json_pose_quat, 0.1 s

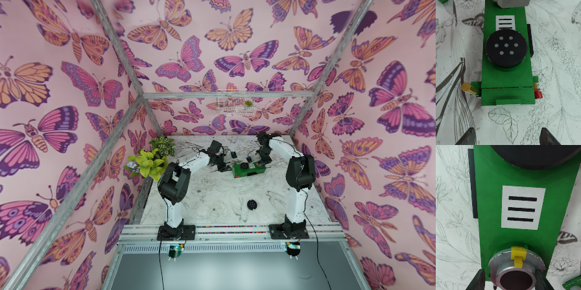R 389 -216 96, -2 1 -100, 97 24 -2, 45. L 356 -1 120, 10 -69 -71, -99 -14 0, 56. Camera -114 77 889, 65 0 -76, -1 -100 0
{"right": {"position": [0.389, -0.216, 0.096], "rotation": [0.011, -0.615, -0.788, 0.005], "gripper": 0.045}, "left": {"position": [0.356, -0.001, 0.120], "rotation": [0.247, 0.698, -0.607, 0.288], "gripper": 0.056}}

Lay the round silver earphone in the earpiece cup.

{"right": {"position": [0.385, -0.217, 0.119], "rotation": [0.002, -0.615, -0.788, -0.009], "gripper": 0.049}, "left": {"position": [0.356, 0.000, 0.119], "rotation": [0.246, 0.699, -0.607, 0.287]}}
